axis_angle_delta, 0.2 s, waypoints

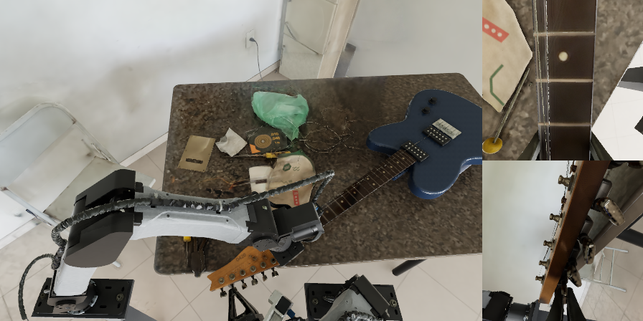R 14 -37 17, 90 43 -2, 14 -34 -93, 6. L 127 -163 57, 24 -32 -91, -82 -57 -1, 40. Camera -122 -57 737, 59 1 -81, 2 -100 0

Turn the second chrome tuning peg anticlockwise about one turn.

right position: 0.2 -0.3 0.3; rotation: -0.31 -0.15 -0.94 1.6; gripper: 1.9
left rotation: 0.83 0.36 0.42 0.1; gripper: 3.4
